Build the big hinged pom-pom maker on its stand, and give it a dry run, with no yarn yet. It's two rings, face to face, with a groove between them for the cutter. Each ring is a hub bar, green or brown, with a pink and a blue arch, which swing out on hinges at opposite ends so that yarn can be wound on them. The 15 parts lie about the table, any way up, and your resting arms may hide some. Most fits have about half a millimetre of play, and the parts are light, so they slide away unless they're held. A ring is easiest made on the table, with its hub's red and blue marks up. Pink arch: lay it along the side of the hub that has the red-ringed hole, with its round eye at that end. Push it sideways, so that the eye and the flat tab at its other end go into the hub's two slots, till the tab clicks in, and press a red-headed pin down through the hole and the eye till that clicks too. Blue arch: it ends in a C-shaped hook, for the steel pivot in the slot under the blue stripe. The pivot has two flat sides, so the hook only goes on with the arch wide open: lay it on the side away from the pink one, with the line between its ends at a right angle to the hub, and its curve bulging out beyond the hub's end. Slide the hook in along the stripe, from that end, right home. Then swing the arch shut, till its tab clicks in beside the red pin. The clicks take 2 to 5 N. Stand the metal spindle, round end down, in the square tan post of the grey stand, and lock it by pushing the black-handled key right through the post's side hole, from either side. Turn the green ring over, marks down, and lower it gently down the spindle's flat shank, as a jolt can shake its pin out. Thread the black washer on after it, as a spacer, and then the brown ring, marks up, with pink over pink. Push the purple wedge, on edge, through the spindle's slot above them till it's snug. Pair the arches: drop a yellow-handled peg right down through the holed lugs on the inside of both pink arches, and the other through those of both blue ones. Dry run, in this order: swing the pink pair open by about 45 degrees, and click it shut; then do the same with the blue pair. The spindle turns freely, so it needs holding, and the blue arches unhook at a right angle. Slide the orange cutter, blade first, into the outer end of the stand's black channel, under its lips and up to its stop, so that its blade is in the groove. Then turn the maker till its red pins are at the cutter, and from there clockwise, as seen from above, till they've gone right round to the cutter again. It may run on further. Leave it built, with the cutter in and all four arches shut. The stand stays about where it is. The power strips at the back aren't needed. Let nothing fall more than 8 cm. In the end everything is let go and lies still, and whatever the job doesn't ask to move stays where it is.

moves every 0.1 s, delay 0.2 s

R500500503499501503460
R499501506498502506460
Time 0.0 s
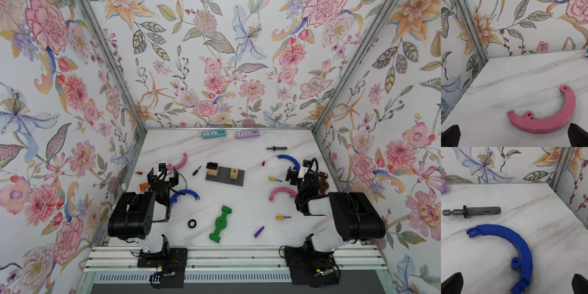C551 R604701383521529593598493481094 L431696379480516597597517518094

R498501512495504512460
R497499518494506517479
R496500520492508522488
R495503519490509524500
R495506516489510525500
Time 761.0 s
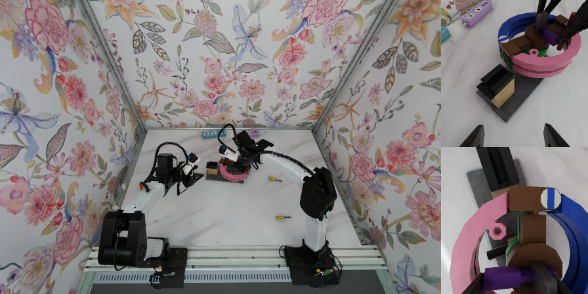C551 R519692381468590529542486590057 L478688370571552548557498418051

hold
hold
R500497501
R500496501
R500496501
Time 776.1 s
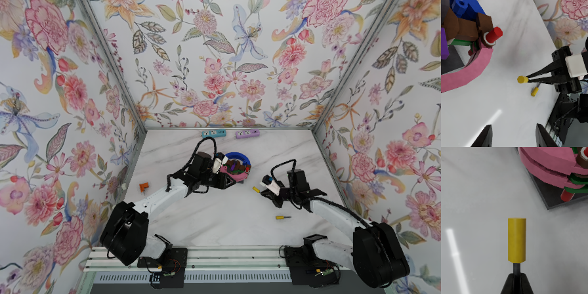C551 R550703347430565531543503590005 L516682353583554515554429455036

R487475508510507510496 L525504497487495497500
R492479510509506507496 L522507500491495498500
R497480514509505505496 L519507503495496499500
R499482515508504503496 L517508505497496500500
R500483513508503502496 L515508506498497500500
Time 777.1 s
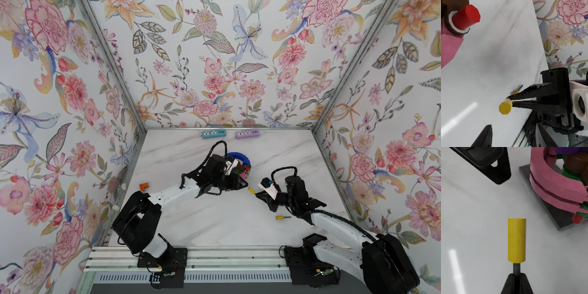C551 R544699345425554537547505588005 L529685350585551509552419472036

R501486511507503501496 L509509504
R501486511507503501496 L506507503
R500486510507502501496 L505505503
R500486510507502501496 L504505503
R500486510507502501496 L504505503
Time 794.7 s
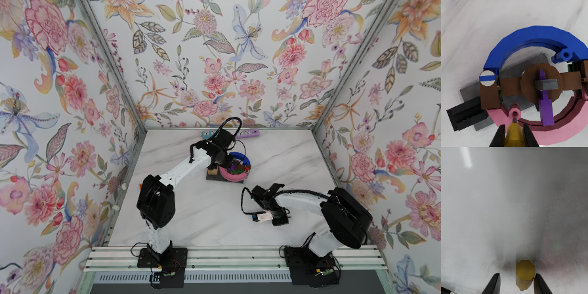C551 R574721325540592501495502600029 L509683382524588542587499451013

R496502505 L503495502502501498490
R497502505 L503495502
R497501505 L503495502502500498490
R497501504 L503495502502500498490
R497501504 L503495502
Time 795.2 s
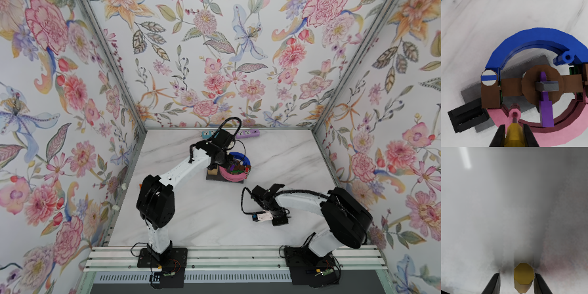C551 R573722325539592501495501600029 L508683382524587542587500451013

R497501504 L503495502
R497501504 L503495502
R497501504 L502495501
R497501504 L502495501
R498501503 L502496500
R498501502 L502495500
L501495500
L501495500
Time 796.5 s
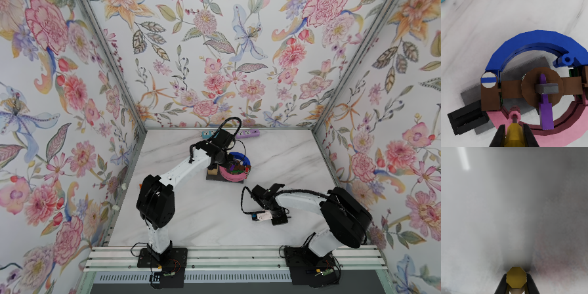C551 R573722326538592502494500600013 L509683383525587543587500451013

R499499501500501500488 L501496500
L501496500
L501496500
L501496499
L501496499
L501497499
L501497499
L501497499
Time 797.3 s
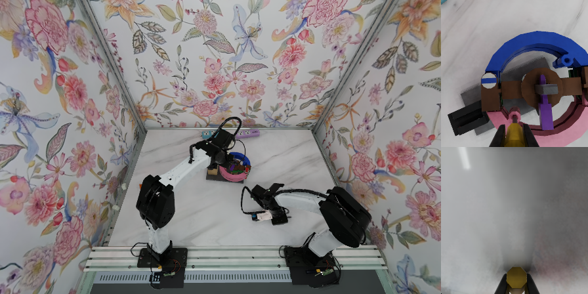C551 R573722326538592501494501600013 L509683383525587543587499451013

L501497499
L501497499
L501497499
L501498499
hold
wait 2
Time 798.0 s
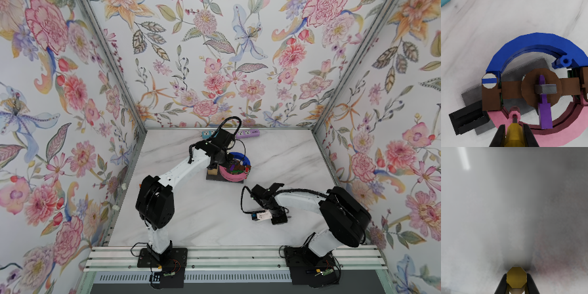C551 R573722327538592502494501600013 L509682383526586544587499451013

L500501500
L500501501
L500501502
L501502502
L501502502
L501502502
L501502502
L501502502
L500502502
L501502501
L500502501
L500502502
L500502501
L500502501
L500502502
L500502501
L500502501
L500502501
L500502501
L500502501
L500502501
L500502501
L500502501
L500502501
L500502501
L500502501
L500502501
L500502501
L500502501
L500502501
L500502501
L500502501
L500502501
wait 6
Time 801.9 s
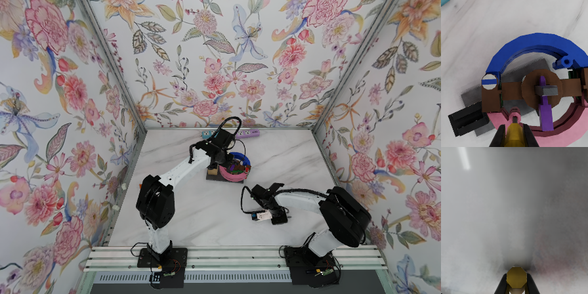C551 R573722327538592501495501600013 L509683383525586544587499451013

hold
L500500500
hold
L500501500
L500502500
L500503500
L499503499
L499503499
L499504498
L498504498
L499504498
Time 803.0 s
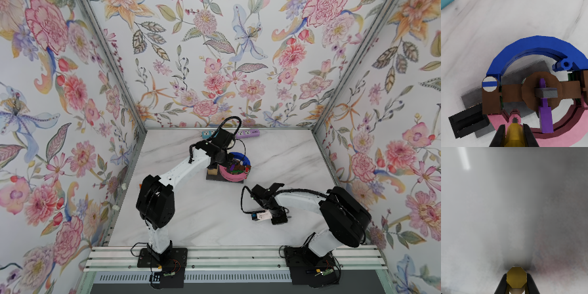C551 R573722327538592501495501600013 L509683384526586545587499451013

L499504498
L499504498
L499504498
L499504498
L499504498
L499504498
L499504498
L499503498
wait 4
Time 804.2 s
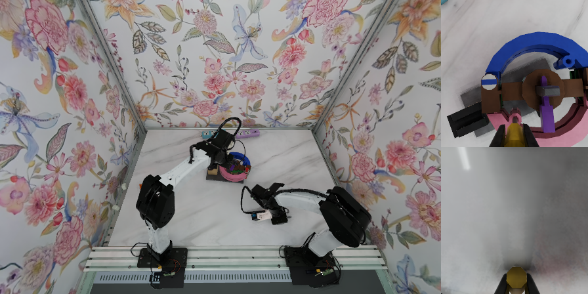C551 R573722327538592502495501600013 L509684383525586544587499451013

L500500500
L500501499
L500502500
L500503499
L500502500
L500502500
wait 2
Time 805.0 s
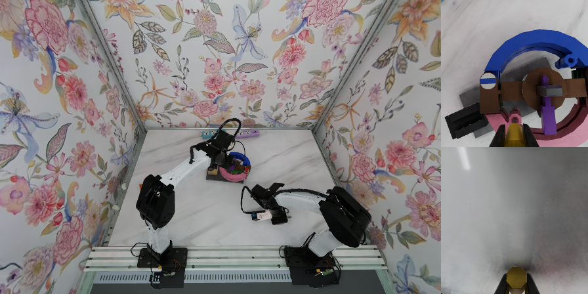C551 R573722327538592502495501600013 L509685383525586544587499451013

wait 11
L500501500
L500503500
L500507500
L500508500
L500506500
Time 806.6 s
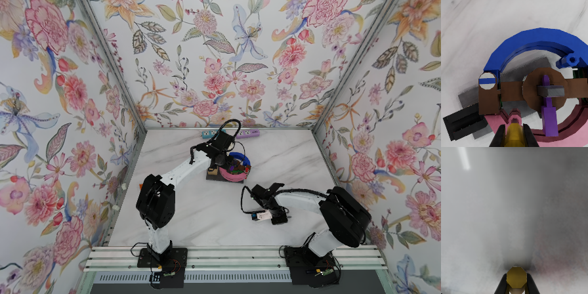C551 R573722327538592502495501600013 L509687383525586544587499451013

L500505500
L500507500
L500507500
L500508500
L500508500
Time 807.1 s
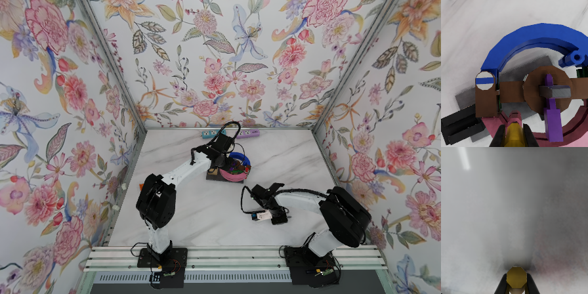C551 R573722327538592502495501600013 L509689383525586544587499451013

L500506500
L500503500
hold
hold
hold
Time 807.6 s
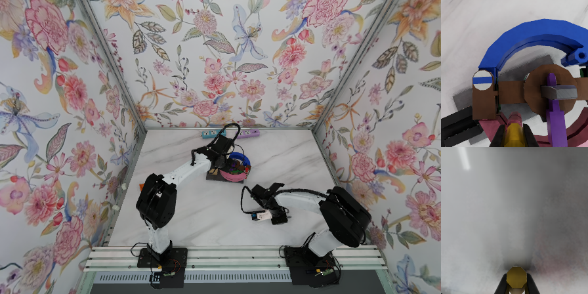C551 R573722327538592502495501600013 L509691383526586544587499451013

L500501500500500500524
L500501500499500500524
L500501500499500500519
hold
hold
hold
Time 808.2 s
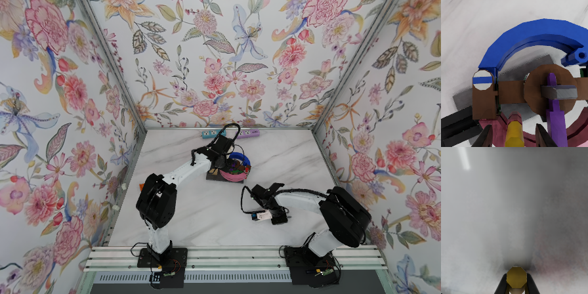C551 R573722327538592502495501600013 L509691383526586544587499451036

hold
hold
hold
hold
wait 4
R500494500 L501493501
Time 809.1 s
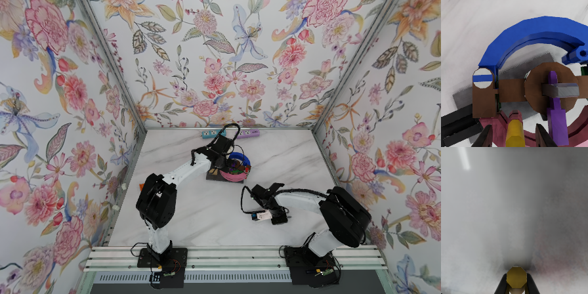C551 R573722327538592502495501600013 L508692383525586544587499451036

R500487500 L500487500
R499470501500500502490 L499473499
R500457501500500504490 L498464497
R499452503500501507490 L495466493501501499500
R500453503498501509490 L491475488502503498500
R500460502497501509490 L488484484502503499500
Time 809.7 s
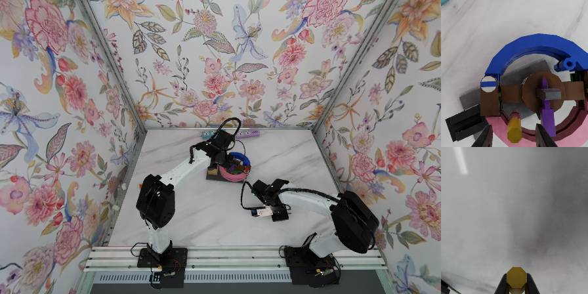C551 R571713329533594505495496600013 L509683384527585545587499451036

R497463505496500512490 L484490479506506496500
R493464508497500514490 L482496476509508494500
R490466510498500515490 L483501477511509492500
R486467514499499517490 L486499481514511490500
R483469517499499518490 L489498484517512487500
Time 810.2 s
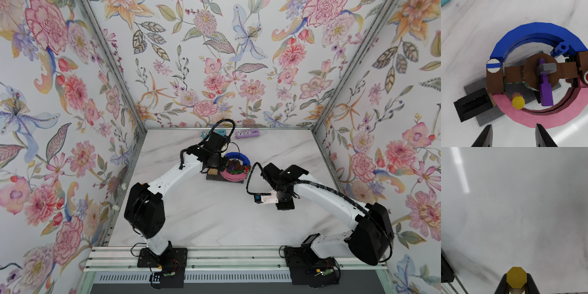C551 R569695334518598506501494600013 L503681377530584545585497448036

R483473517499499517490 L491497485517512488500
R479476521499499518490 L491496485519513487500
R477480524498499519490 L493494484520514486500
R478484524498499517490 L493495485519513488500
R475484528500499519490 L493494484519513488500
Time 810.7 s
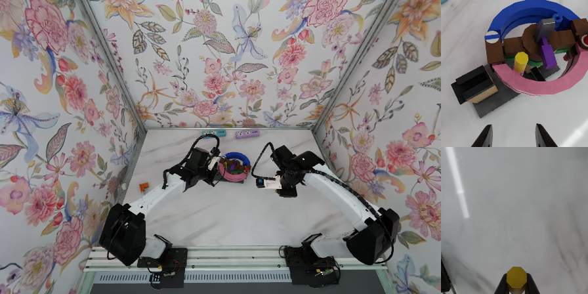C551 R564682341496600508506492600013 L495687368544574551579494439036

R472484530500499521490 L493494483520514487500
R474486529501499519490 L493496483518513489500
R472487533502500521490 L496494485516512490500
R469487537503500522490 L500491488515511492500
R472488535503500520490 L501491490513510493500
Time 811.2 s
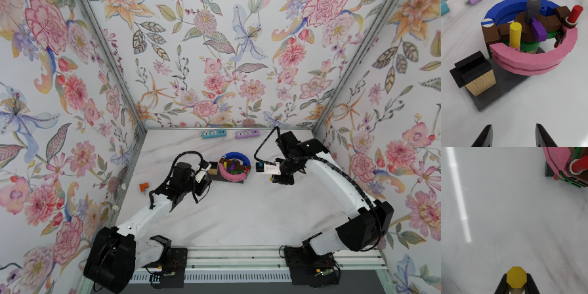C551 R558675351476597508510494599013 L487691361558560555572494431036

R470489539504500522490 L503492493510508495500
R468489541504501524490 L505492495508506497500
R472490537504501521490 L505493496507504498500
R470490541504502523490 L503496496505503498500
R469490543505502526490 L503497496505503499500
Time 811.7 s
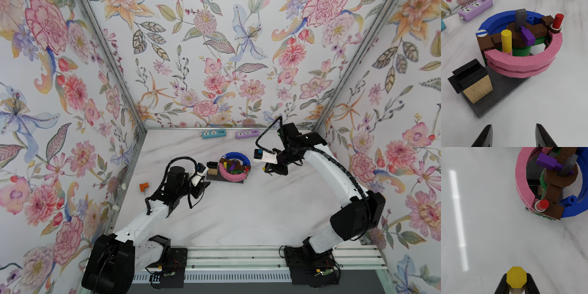C551 R551671361458590510513495599013 L487690359565552555567496426036

R474491537504502522490 L503497495504503499500
R473492539505502524490 L502498495504503499500
R471492540505502526490 L502498495504503499500
R470494543505503529490 L502498495504502499500
R472499541504503530490 L502498496504502499500
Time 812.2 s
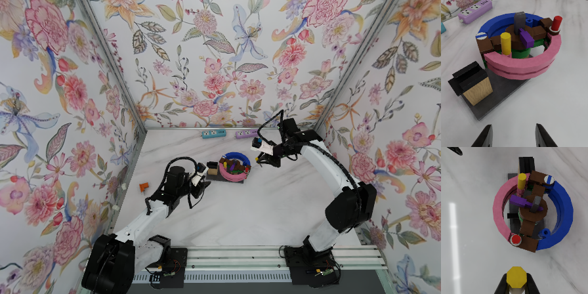C551 R543669373437576515518496598013 L487689359566551556566496425036

R479500531503502523490 L502498496504502499500
R481499529505502524490 L502498496504502499500
R482496528506502524490 L502498496504502499500
R486498523505501520490 L502499496503502499500
R489498519505500516490 L502498496503502499500
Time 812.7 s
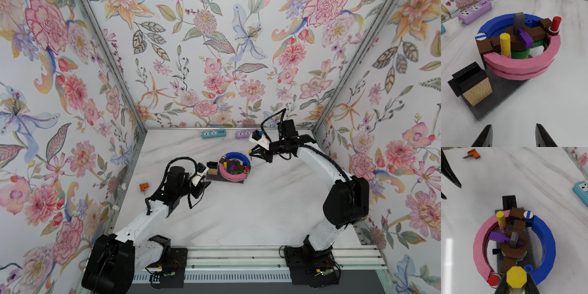C551 R536670383420556520524499597013 L487689359566551556566497425036

R491500516506500513490 L502497497502502499500
R493507512504500511490 L502498498
R495510511503500509490 L502499498
R496505510503499507490 L501499498
R497506510503499505490 L501499498
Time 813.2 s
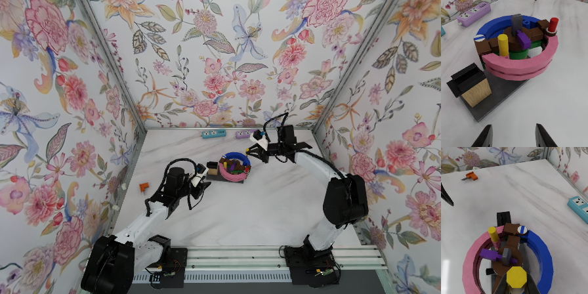C551 R533671386413544523527501596013 L487689358567549556565497424036

R497508508503499504490 L501499498
R498512506502499503490
R498512505501499503490
R498509506501499503490
R498507505502499503490
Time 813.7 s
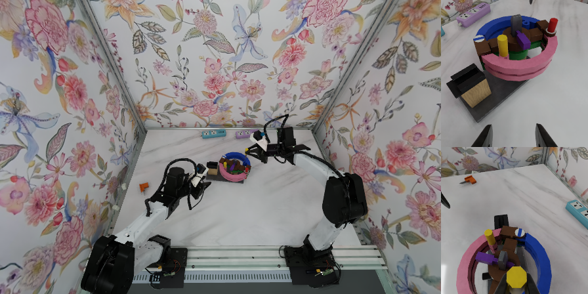C551 R533673388412541524527500596013 L487689358567549556565497424036

R499506505502499503490
R499506504501499503490
R499505505501499503490
R499505505
R499505505
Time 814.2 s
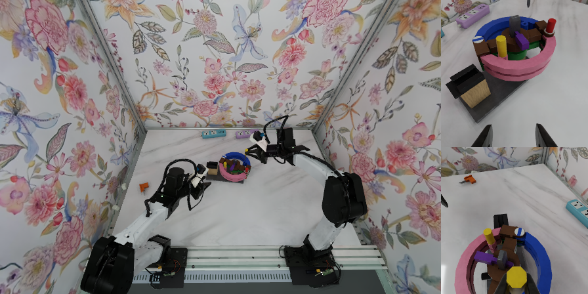C551 R532673388412541525527500596013 L487689358567549556565498424036

R499505505
R499506505
R499505504
R499504503
R499503503
R499504503
R499504503
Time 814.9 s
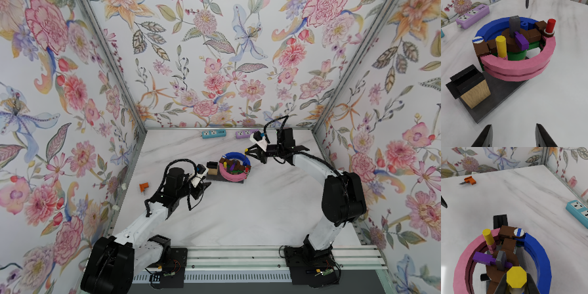C551 R532674388412540524527501596013 L487689358567549556565498424036

R499504502
R500502502
R500502502
R500502502
R500502502
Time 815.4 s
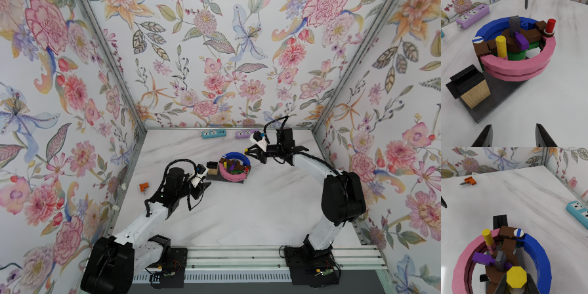C551 R532674388411539524526500596013 L487689358567549556565498424036

R500502502
R500502502
R500502502
R500502501
hold
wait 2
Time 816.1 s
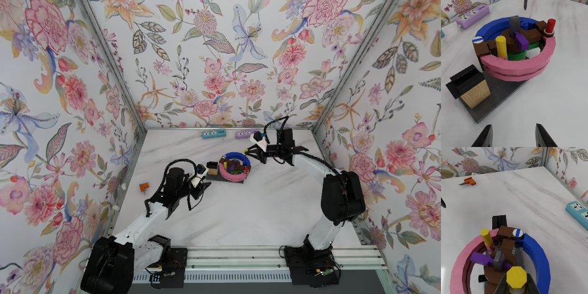C551 R532675389411538524526500596013 L487689358567549556565498424036

R500504500
R500508500
R500511501
R500511501
R500509502
R501507501
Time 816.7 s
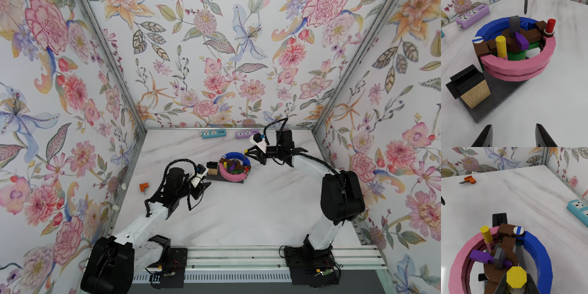C551 R532677389411538524526501597013 L487689358567549556565498424036

R501507502
R501507502
R500507501
R500504501
hold
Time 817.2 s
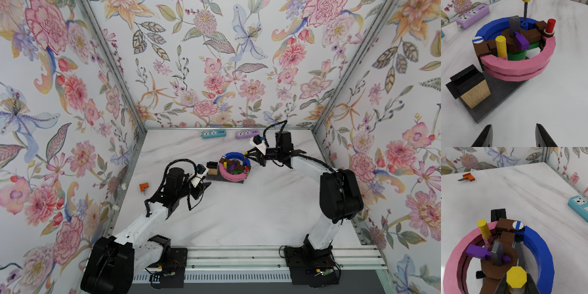C551 R533680389411538524526501596013 L487689358567549556565498424036

hold
hold
hold
hold
R500501500
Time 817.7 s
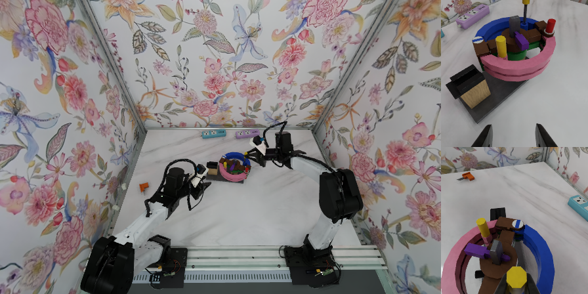C551 R533681389411538524526500596013 L487689358567549556565498424036

R500501500
R500502500
R500503500
R501504500
R501504500
R501504500
R500504500
R500505499
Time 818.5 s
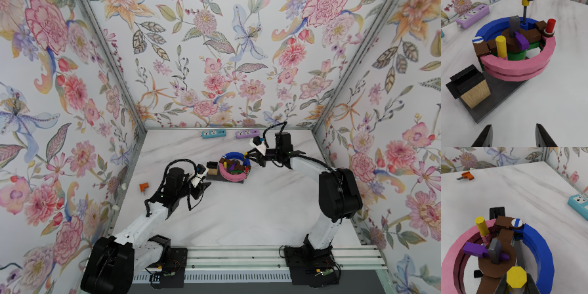C551 R533682389411538524526500596013 L487689358567549556565498424036

R500506499
R500506499
R500505500
R500503500
hold
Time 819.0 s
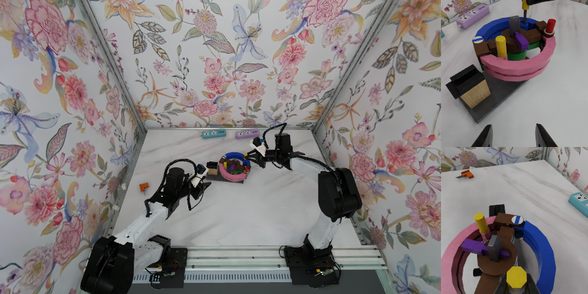C551 R533684389411538524526501596013 L487689358567549556565498424036

hold
hold
R500503500
R500505500
R500509500
